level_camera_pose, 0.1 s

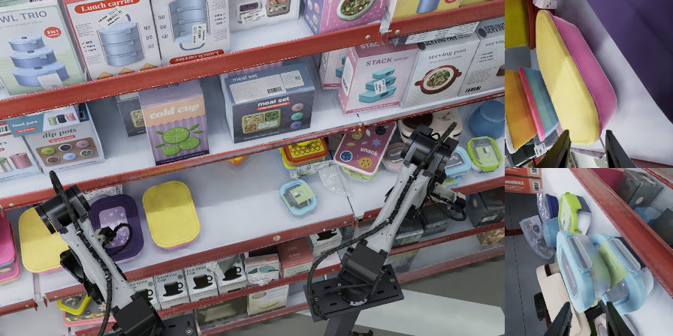R 506 1473 881, 60 49 63, -33 87 -36, 34. L -472 1499 641, -65 60 45, 52 80 -32, 35. Camera 1562, 0 85 52, 100 0 0
R627868470560549563467587464034 L382875410435560545552580468035

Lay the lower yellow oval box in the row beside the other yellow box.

R628869471560549564466587464034 L382877411436561546552579468036
